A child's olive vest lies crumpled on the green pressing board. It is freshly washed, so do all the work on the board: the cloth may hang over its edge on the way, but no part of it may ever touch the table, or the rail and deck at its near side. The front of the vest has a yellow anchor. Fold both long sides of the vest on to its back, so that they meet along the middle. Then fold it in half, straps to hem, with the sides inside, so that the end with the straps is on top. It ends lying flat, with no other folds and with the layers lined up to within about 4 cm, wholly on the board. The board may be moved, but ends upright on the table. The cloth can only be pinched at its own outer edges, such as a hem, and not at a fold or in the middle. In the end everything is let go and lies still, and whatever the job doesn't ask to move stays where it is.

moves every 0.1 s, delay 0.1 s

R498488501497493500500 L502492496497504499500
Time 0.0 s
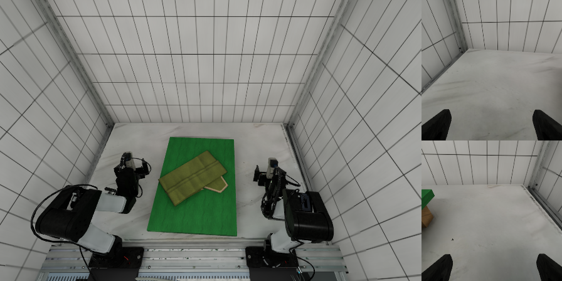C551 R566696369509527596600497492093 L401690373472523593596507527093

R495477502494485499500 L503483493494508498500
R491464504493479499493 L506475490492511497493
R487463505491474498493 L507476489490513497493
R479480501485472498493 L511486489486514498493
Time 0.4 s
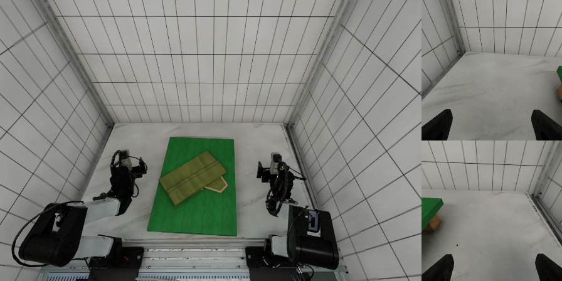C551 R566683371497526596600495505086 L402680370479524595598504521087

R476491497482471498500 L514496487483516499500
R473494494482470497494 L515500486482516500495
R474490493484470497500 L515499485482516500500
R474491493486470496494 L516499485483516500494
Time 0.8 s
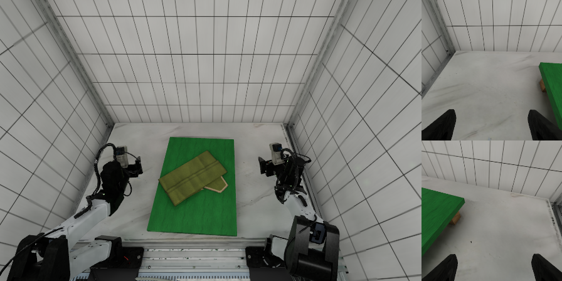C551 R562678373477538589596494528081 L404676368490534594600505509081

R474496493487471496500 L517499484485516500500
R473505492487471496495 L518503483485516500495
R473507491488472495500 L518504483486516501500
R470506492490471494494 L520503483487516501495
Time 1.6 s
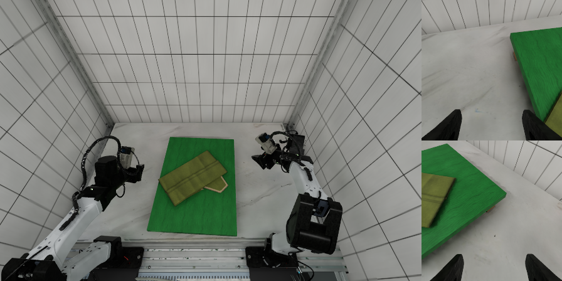C551 R549676375445559559568492573068 L414677359514557581598504481068

R458503491493472493500 L533498482490516502500
R458504491494472493495 L532499482490516502494
R459504491494473492500 L531500482490515503500
R460506491494474491494 L531503482489515503495
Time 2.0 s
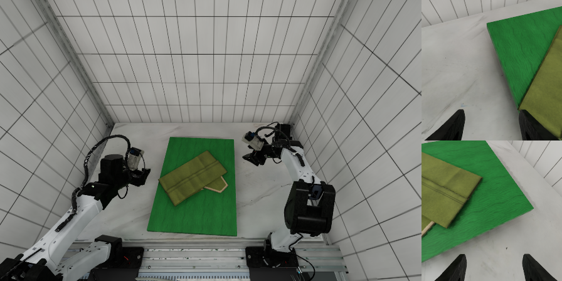C551 R536677376436566540545490589061 L424677355524565572594503466061

R461506491495475490495 L532504481489515504500
R464506491495475489494 L530503482489515504494
R466507491496475489500 L528502482490515504500
R470508491496475489495 L525502483490514505494
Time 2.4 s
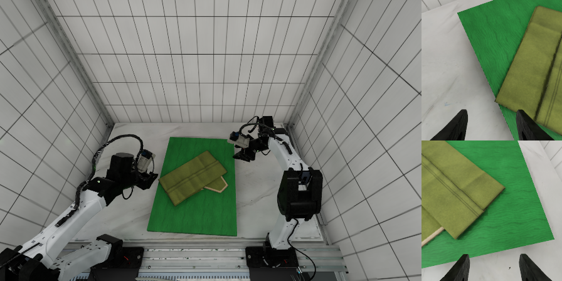C551 R521677377435573520516488598054 L434679350532574559587502450054

R472509490496475489500 L525503483490515505500
R476509489497475488494 L523503484490515505495
R478508488497475488495 L520503484490515506500
R482509487498474488494 L518504484491515506494
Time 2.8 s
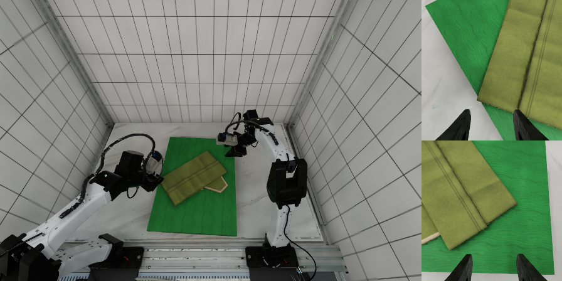C551 R512679379440580506490485598047 L442681346535581548579501439048

R484511487498475488500 L517505484491516506500
R492510485496481491500 L512503487493512504500
R494511484496483492500 L510503488494511504500
R496509485496484492500 L509502488494511503500
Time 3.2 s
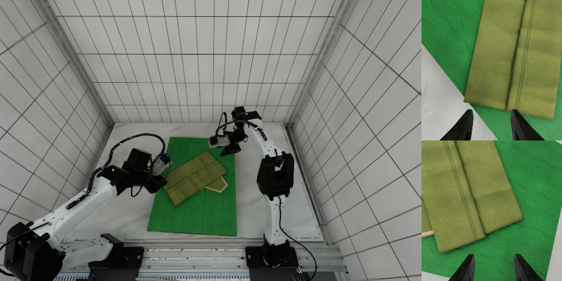C551 R507681379446584498471483594044 L445683343535585539572501431044

R494508487497484493500 L510502489494511503500
R494507487497487494500 L509501491495509502500
R496508486496488494492 L508502491496508502493
R497508487497488494493 L508502491496509503493
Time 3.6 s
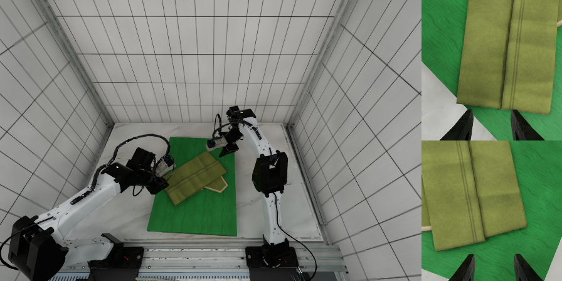C551 R505683379452587493457483588040 L447684341535588532567501425041

R495508489497487494500 L509502491495509503500
R495510488497486494500 L509502492495509503500
R497508488496490495500 L506500493496507502500
R500506487495493496500 L504499494497505501500
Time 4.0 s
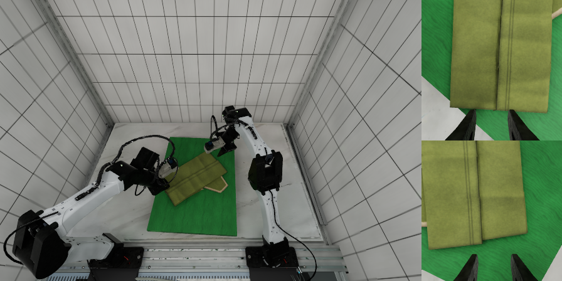C551 R503684379456589491447482583037 L449686340534590527562501422037

R502503487494496497500 L503497495498504500500
R501502488495497498500 L503497495498503500500
R501503488494498498500 L504497496498503499500
R501504488494498498500 L504496496498503499500
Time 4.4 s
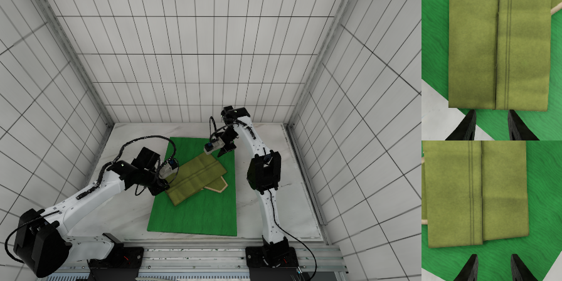C551 R503685379457590490444483581037 L449686340533591526561501420037

R500503489495499498500 L503497497
R500502493496499499500 L502499497
R500500496 L501501497
hold
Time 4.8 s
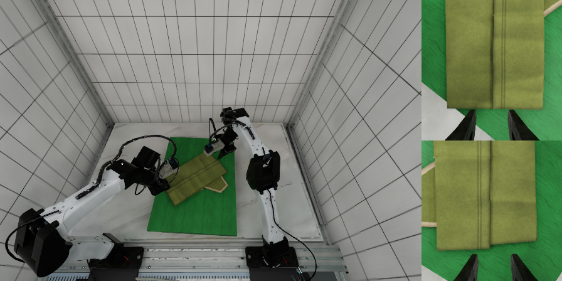C551 R503685376459590485443488581037 L450685339534591524559499419037

hold
hold
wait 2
R494507497498501498494 L506507504500499500494
R489512494495501497494 L511512506500499500494
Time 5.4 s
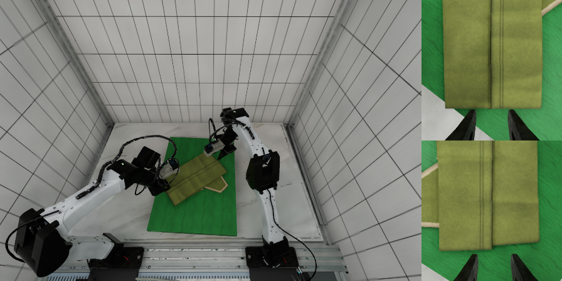C551 R503686376459590484443488581036 L450685339535591523558499419036

R486517492494501496500 L515515509
R487517492494502495500 L512513510502498500500
R494514495495502495500 L507511509502497500500
R498512498496502496500 L502511507503496500500
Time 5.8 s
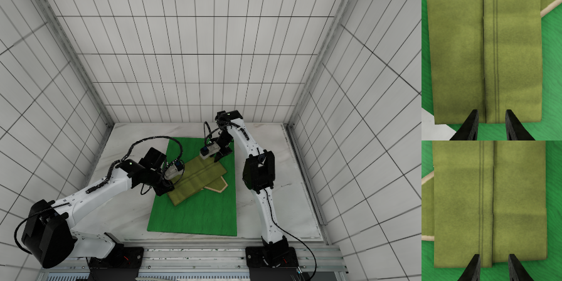C551 R499690373462590479442494581032 L454689340535591521557497418032

R501512499497502496500 L499512505502496500500
R501512499497502497500 L497514503501496501500
R501511498497502497500 L497513503501497501500
R500512498497502497500 L497514504501497501500
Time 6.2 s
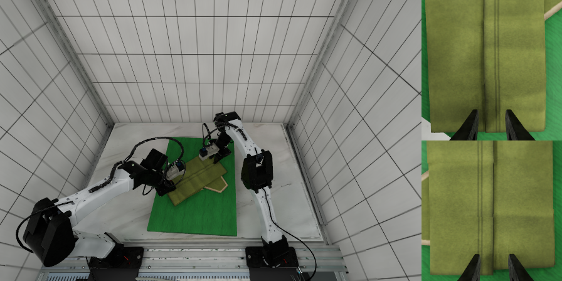C551 R499692373464590478442497582032 L455691340536591522557497418032

R500514498496501497500 L497514503501497501500
R500512498497501497500 L497511503501497502500
R500509498498501498500 L497508503501497501500
R500504499 L497506503501497501500
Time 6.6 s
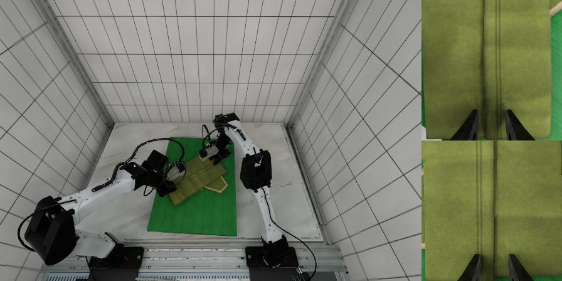C551 R499695373465590475443500582032 L456694341536591522557498418032

R500502499 L496506502501497501500
R500502499 L496506501501497502500
R500502499499501498493 L496506501501497502493
R500502499499501498493 L496505501501498502493
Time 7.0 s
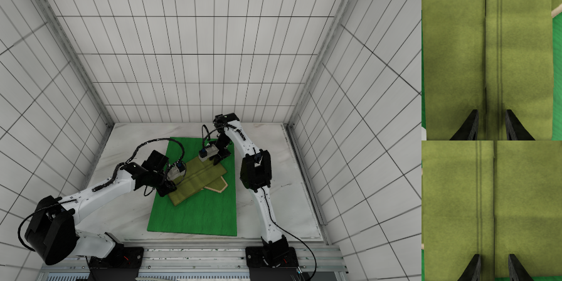C551 R499695373465590475443500582029 L455694341535591523558498419029

R500502499 L497502501
R501502499 L498502500
R501502500 L498502499
R501502500 L498502498
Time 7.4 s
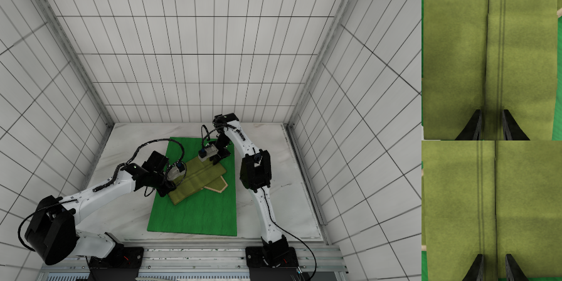C551 R499695373466591475444501583025 L455695342535590525559500419025

R501502500500499500475 L498502497499500501476
R501502500500499500475 L498502497499500501476
R500502500500499500489 L498502496498500501490
R500502500500500500489 L498501497498500500490
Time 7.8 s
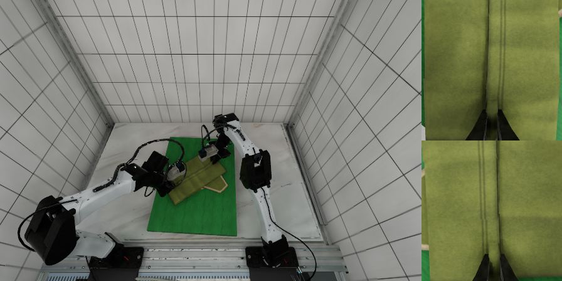C551 R499695373466591475444502583012 L455695342534590525559500420012

R500502500500500500489 L498501497498500500490
L499501497
L499501498
L499501498
L499500498
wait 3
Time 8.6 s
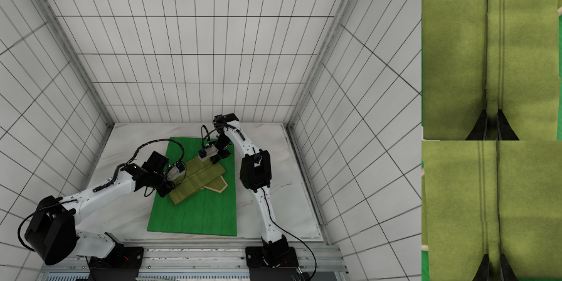C551 R499696373466591475444502583012 L455695341534591524559499419012

hold
hold
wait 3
R500487500507498505490 L500487500507500505490
R501474500513497510490 L500475499514499510490
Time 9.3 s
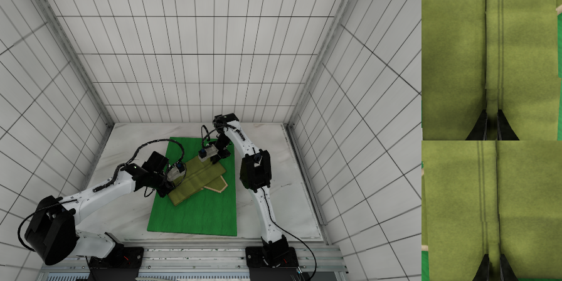C551 R499696373466591476444501583012 L455695341534591524559499419012

R502458501519497514490 L500460501520499514490
R502444502522497516490 L500448507524498514490
R498428506526499520490 L499437515527497513490
R499418508529501522490 L497434516528497513490
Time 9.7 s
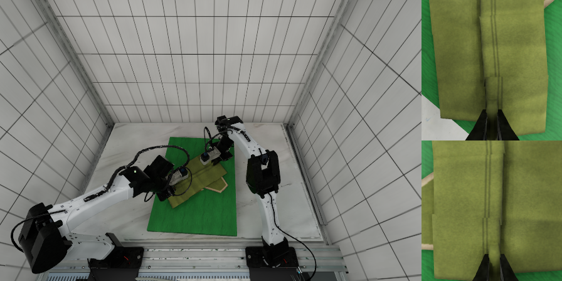C551 R500689370459590486441485579012 L456685337522590537554520418012

R500414505529503523490 L495431516528498514490
R500414503528504522490 L494427515528500514490
R499412502528505521490 L493423515528501513490
R500411501527507521490 L493420514528503513490
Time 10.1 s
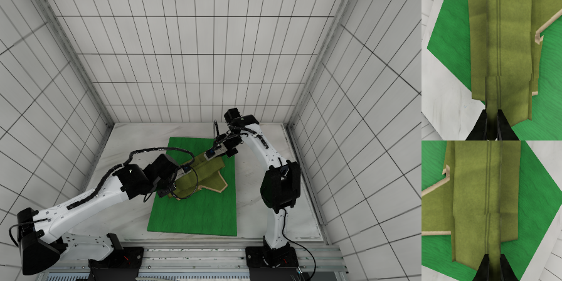C551 R501669369445583509448458574012 L456666339511582556546546424012

R501408503527508520490 L492418516528505512490
R501428504520507516490 L493439514521503509490
R502427506520507516490 L494437514521504508490
R504425508519508515490 L495434519521506508490
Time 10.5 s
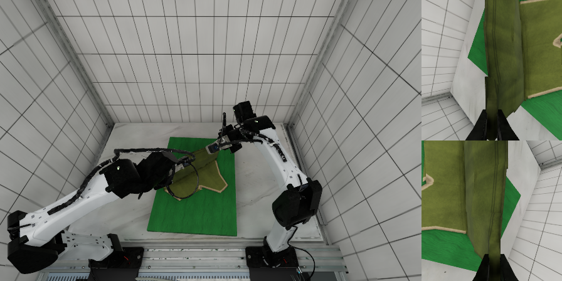C551 R502653369437573526458439568012 L455650342507572569537563431012

R506413510522510515490 L498422527523509508490
R505422507519508513490 L499438524519507505490
R506416508521509512490 L500442530518507505490
R509416509521511511490 L501441535518508505490
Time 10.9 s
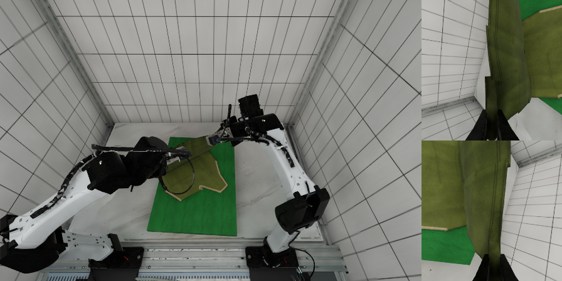C551 R502639372434564539468429563012 L454633345509562578525575439012

R509429508518510509490 L503447531516507502490
R510426510520511509490 L507439534518510499490
R511424511521513509490 L507436538519512500490
R512413514525514510490 L508426547523513500490
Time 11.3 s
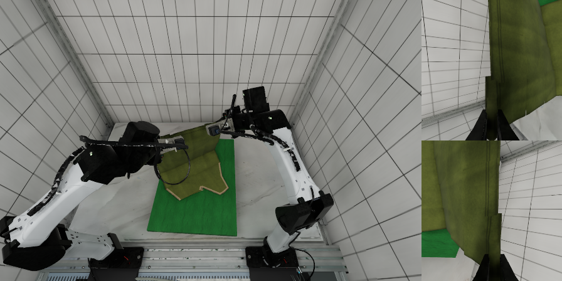C551 R504624376435555553478420556012 L452620355511554584513583445012

R510427511521511509490 L510439536520511498490
R510430514521511508490 L511437535521513499490
R509432517523512508490 L511434536524514499490
R509423520527513508490 L509423545528514499490
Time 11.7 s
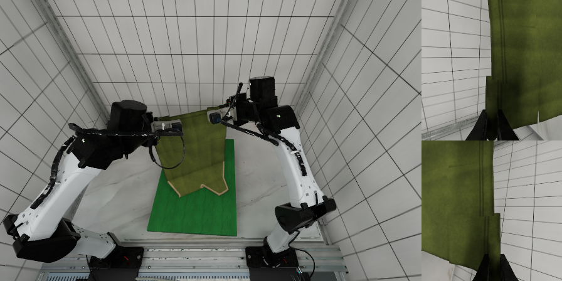C551 R506610380439544566486412545012 L452609364516544588506589454012

R507433511524510508490 L510436533525511498490
R507428511526510508490 L511433532526512498490
R508425512528511508490 L510430533528513498490
R508418516533512508490 L507423541533513497490
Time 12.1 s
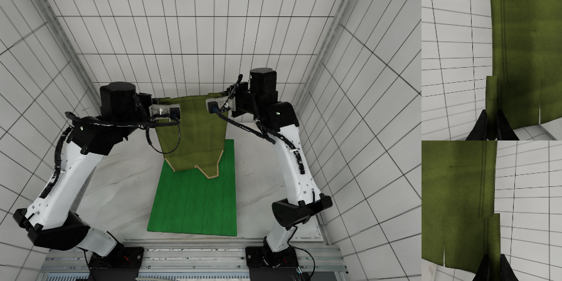C551 R506598387445530578492405531012 L453595377526530592498595469012

R509415518536512508490 L508422543535514497490
R511420519537511507490 L510428542536514497490
R512422520538511506490 L510429542538514497490
R513428519539510506490 L509436539539513496490
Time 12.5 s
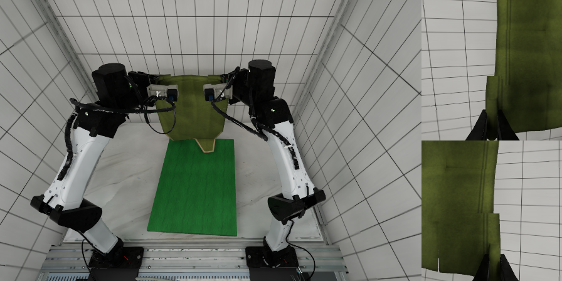C551 R506587396452510587495400509012 L454584392535510593496600491012

R513433518541509505490 L508439536540512496490
R514439520541508505490 L508442533542510496490
R515442521541507504490 L507444530542509495490
R516444511534505505490 L505447516535507495490
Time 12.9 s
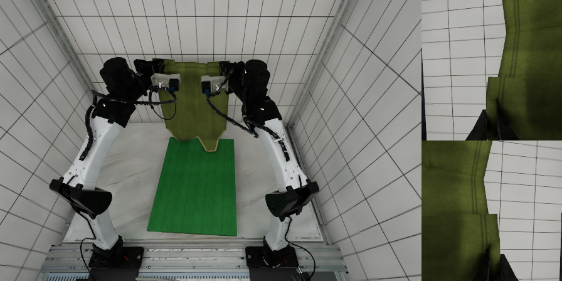C551 R505582407456487589495402483012 L457580408544487589497599516012

R518450507528504505490 L501451510529505495490
R516452501523503505490 L499454504524503495490
R514453499521502504490 L497456504522502495490
R514455497519501504490 L495467506518501496490
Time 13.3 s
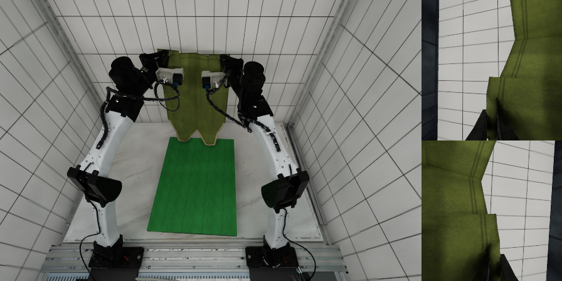C551 R506581415459477588495404473012 L459576415548475584499596529012

R514460493516501504490 L495478507514500497490
R513462490515501504490 L495484504511500498490
R512463488514500504490 L495484501511499497490
R512464488514500504490 L494482499511499497490
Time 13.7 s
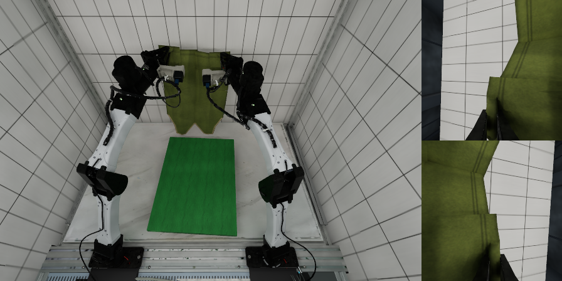C551 R507582419459473587495405469012 L459576419548472583500595532012

R512467489513500503490 L494482499511499497490
R512468490513501503490 L494486501510499497490
R511470490512501503490 L494488502510499497490
R511470489511501503490 L495489502509499497490
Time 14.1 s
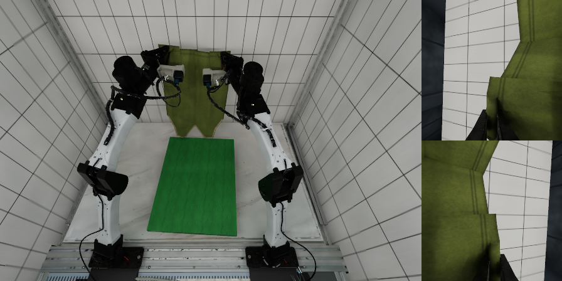C551 R507582420459472587496406467012 L459575419548470582500594535012

R511470488511501503490 L495488501509499498490
R511469488511501503490 L495486500509499497490
R511470488511501503490 L494485499509499497490
R511470488510501503490 L494485499509499497490
